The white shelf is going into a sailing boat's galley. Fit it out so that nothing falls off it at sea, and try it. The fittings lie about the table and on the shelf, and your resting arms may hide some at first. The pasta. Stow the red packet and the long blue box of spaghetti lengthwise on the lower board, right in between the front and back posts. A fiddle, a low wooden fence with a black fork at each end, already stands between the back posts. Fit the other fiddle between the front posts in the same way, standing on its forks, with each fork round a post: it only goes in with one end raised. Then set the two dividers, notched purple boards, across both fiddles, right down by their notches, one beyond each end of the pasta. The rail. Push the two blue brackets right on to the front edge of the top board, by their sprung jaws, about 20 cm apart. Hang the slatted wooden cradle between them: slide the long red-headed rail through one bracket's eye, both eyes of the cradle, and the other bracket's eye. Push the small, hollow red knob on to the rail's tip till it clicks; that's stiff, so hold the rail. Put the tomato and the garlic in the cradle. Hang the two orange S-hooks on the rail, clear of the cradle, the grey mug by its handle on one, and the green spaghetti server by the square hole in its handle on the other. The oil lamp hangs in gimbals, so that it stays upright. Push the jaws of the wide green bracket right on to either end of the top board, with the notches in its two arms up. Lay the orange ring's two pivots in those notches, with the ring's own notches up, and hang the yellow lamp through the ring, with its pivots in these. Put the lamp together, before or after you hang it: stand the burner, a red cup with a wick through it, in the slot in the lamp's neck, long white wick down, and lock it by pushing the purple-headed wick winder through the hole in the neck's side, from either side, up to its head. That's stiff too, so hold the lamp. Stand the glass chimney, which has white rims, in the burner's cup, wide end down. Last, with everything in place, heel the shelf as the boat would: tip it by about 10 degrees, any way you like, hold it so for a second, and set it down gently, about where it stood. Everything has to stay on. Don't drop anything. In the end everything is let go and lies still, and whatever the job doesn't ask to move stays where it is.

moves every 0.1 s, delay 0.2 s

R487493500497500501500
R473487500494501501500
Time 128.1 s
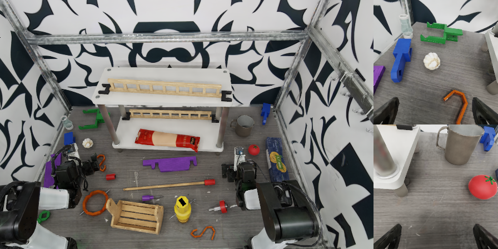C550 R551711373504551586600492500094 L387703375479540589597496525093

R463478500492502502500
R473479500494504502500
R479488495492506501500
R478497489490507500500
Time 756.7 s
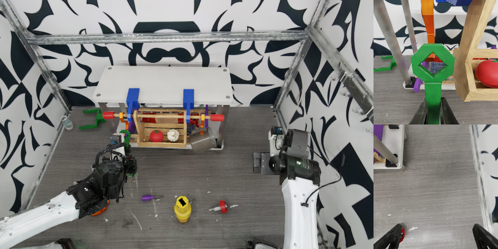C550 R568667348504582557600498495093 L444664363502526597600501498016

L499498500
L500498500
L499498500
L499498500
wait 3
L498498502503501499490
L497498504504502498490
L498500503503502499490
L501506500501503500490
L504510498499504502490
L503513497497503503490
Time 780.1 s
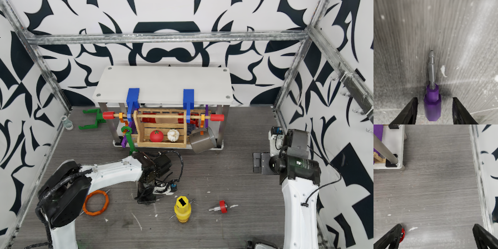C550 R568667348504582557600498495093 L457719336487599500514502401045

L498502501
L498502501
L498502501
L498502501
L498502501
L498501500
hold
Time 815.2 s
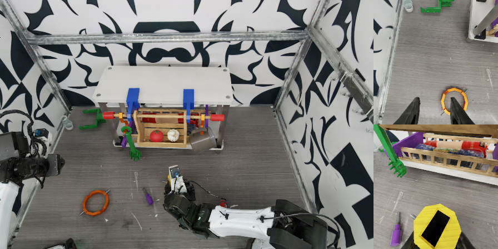C550 R486689342472542586595501530041 L386667347494581558600501510040

R506503500501502497490
R506503500501502497490
R506503500501502497490
R505503500
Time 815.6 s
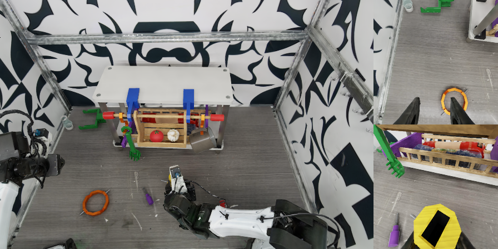C550 R486689342473542587596501529041 L386667347494581558600501510040

R505503500
R504503500
R503503500
R503503500
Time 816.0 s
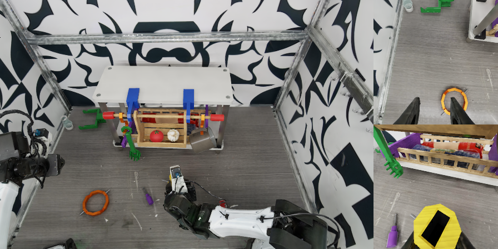C550 R487689342474541587596500528041 L386667347494581558600501510040

R503503500
R503503500
R503503500
R503503499
R502503499
R501503499
R501503499
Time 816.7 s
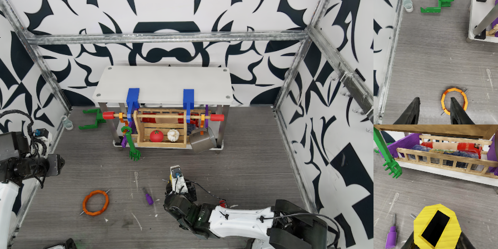C550 R487689342475541588596500528041 L386667347494581558600501510040

R501503500
R501503499
R501503499
R501503499
R502506499498499498490
R503509498498499497490
R503511497497499495490
R504514496497499494490
R504514496496498494490
R504514496497498494490
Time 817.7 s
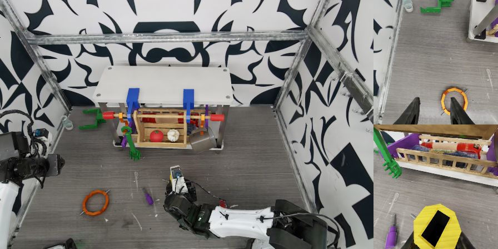C550 R487689342475541588596500527041 L386667347494581558600501510040

R504514496496498494490
R504514496496498494490
R504514496496499494490
R504514496496499494490
R504514496496498494490
R504514496496498494490
R504514496496498494490
R504514496496498494490
R504514496496498494490
R504514496496498494490
R504514496496499494490
R504514496496499494490
R504514496496498494490
R504514496496498494490
R504514496496498494490
R504514496496499494490
R504514496496499494490
R504514496496498494490
R504513496496498494490
R504514496496498494490
R504514496496498494490
R504514496496499494490
R504514496496499494490
R504514496496499494530
R504514496496498494530
R504514496496498494526
R503514496496498494500
R503514496496498494500
R503514496496498494500
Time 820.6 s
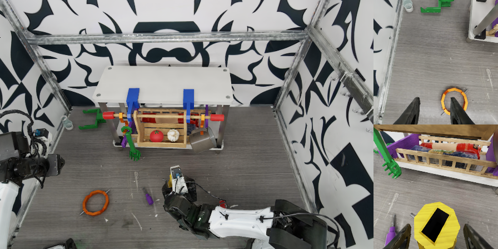C550 R487689342475541588596499527069 L386667347494581558600501510040

R503513496496498495500
R503513496496498495500
R503512496497498495500
R503511497497498496500
R503511497497498496500
R503511497497498496500
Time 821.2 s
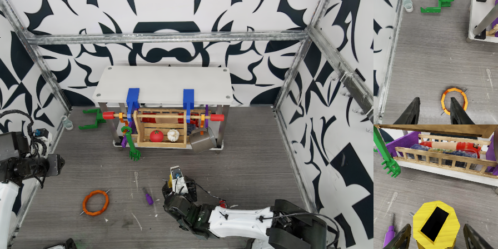C550 R488690342476541588596498527069 L386667347494581558600501510040

R502511497497498496500
R502511497497498496500
R502511497497498496500
R502511497497498496500
R502510497497498496500
R502509497497498497500
R501508497497498497500
R500506497498498498500
R500505497498498499500
R500505498
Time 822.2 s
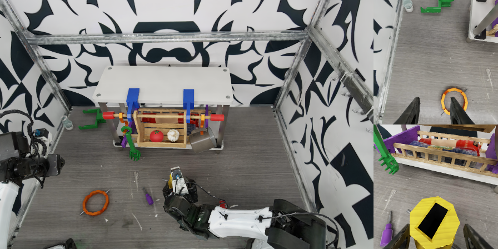C550 R488691342477543587596496527069 L386667347494581558600501510040

R500505498
R499504498
R499503498
R499503498
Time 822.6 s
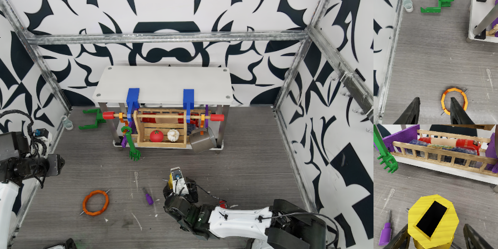C550 R489691342477543587596496528069 L386667347494581558600501510040

R499503498
R499503498
R498503498
R498503498
R499503499
R499503499
R499502499
R499502498
R499502498
R499502499
R499502499
R499502499
R499502499
R499502499
R501491490500500501500
R502480482501500503500
R505468474502501504500
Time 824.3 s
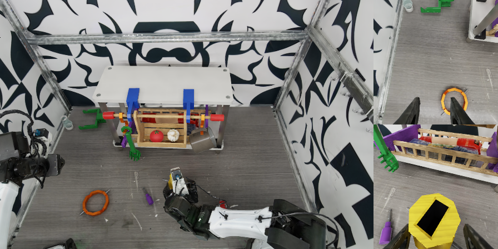C550 R488692341476544587596495528069 L386667347494581558600501510040

R509458472503503505500
R515462473501507505500
R521469475498510504500
R528486483493515505500
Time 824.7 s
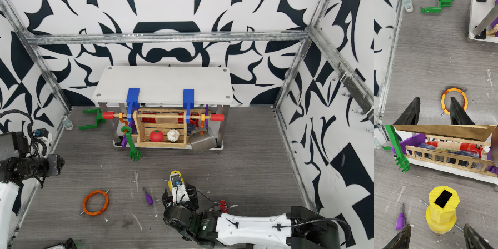C550 R488682331471541586595500532069 L386667347494581558600501510040

R532498491489519506500
R533505495486521508500
R531506495485522509500
R528507495484521510500
